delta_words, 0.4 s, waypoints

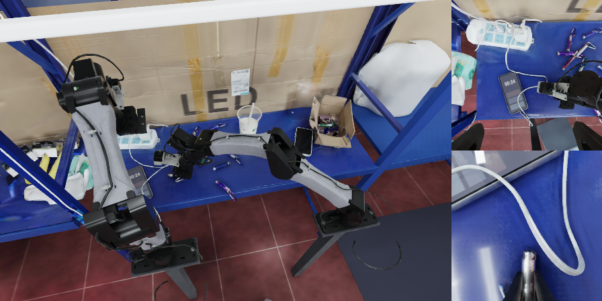R -199 801 510, -55 84 0, 2 1 100, 13. L -285 506 474, -7 87 48, 99 -1 17, 92. Camera 815, 0 79 62, 100 1 0

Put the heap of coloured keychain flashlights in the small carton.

R right 48 up 65 near 2 cw 5 close 13 L right 0
